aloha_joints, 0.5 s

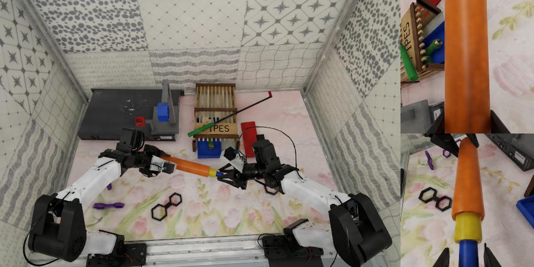R joints 23 70 31 -4 -45 -21, 229 -75 125, 18 86 -48, 93 -31 -20, 37. L joints -16 79 49 -27 31 94, 298 129 120, 30 -63 -72, -78 28 -56, 42. Camera -138 5 928, 57 -1 -82, -5 -100 -2
[-0.283, 1.379, 0.864, -0.467, 0.539, 1.638, 0.47, 0.409, 1.223, 0.546, -0.062, -0.786, -0.370, 0.40]

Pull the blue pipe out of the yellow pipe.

[-0.283, 1.379, 0.864, -0.467, 0.539, 1.638, 0.00, 0.421, 1.220, 0.538, -0.031, -0.750, -0.351, 0.40]
